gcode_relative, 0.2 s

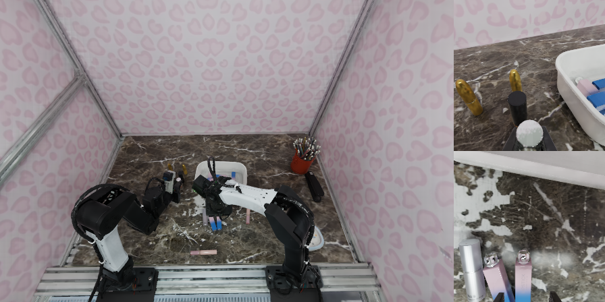R 233 -32 63, 13 0 -99, 8 -100 1, 40. L 375 159 73, 90 -34 -27, -35 -94 0, 20. Camera -115 -56 885, 64 -1 -77, -1 -100 1

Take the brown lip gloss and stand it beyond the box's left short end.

T1 G91 G1 X0.4 Y-0.1 Z0.4 A-0.1 B-0.2 C-0.1 S40.3
T2 G91 G1 X-0.6 Y-0.4 Z-0.5 A0.0 B0.0 C0.0 S0.0
